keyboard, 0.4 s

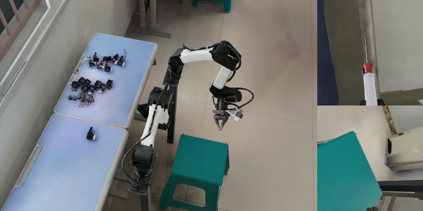R 321 1579 1003, -13 44 -89, -47 -81 -34, 0. L -112 1594 1152, -85 14 51, 10 99 -11, 10. Camera 1605, 0 81 59, 100 0 0

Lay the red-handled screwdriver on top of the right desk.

L> d38 r18 s37 e8 l5 x5
